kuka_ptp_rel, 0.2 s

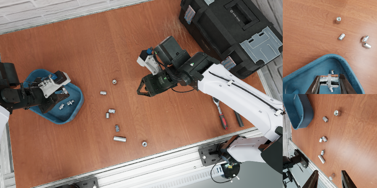R joints 27 96 72 -45 -34 21, 291 -48 148, 1 64 -77, 22 -75 -62, 40. L joints 3 100 76 -55 32 71, 361 233 129, 19 -52 -84, -95 -30 -3, 28. Camera 153 -1 768, 20 -6 -98, -25 -97 0

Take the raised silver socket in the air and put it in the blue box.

R: PTP_REL {A1 2.07, A2 -3.32, A3 1.13, A4 -5.39, A5 14.10, A6 -0.72}
R: GRIP(40.9)
L: PTP_REL {A1 1.96, A2 6.38, A3 1.61, A4 3.40, A5 -6.11, A6 0.10}
L: GRIP(15.6)
